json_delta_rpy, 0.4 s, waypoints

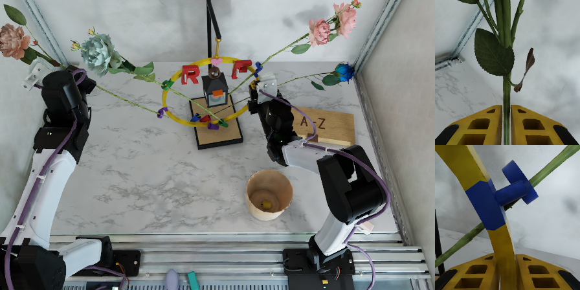R 477 -141 224, 98 19 -2, 19 -97 13, 10. L 395 351 358, 92 33 -19, 37 -68 64, 5. Camera -158 -9 950, 50 -1 -87, -1 -100 1

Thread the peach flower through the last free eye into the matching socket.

{"right": {"position": {"x": 0.0, "y": -0.1, "z": 0.1}, "grip": 0.00}, "left": {"position": {"x": -15.2, "y": -45.1, "z": -36.8}, "rotation": {"roll": -0.1, "pitch": -3.2, "yaw": 5.0}, "grip": 0.00}}
